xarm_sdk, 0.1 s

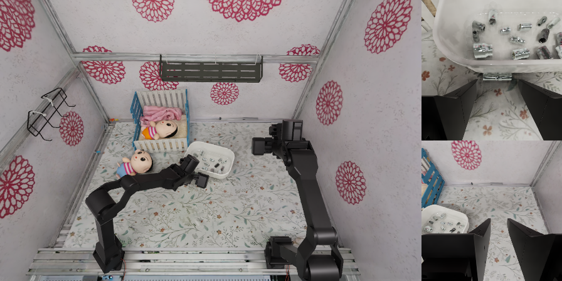R 353 -306 278, 77 1 -64, 0 -100 -1, 24. L 359 21 25, 57 -21 -80, -35 -94 0, 59. Camera -126 -65 881, 63 0 -77, -1 -100 0
right.set_servo_cartesian([352.5, -306.4, 278.5, -178.7, -50.0, -1.1])
right.set_gripper_position(236)
left.set_servo_cartesian([359.0, 21.2, 25.3, 179.9, -37.3, -20.4])
left.set_gripper_position(580)

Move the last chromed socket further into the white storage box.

right.set_gripper_position(253)
left.set_servo_cartesian([364.7, 20.0, 18.7, 179.8, -37.3, -20.4])
left.set_gripper_position(579)
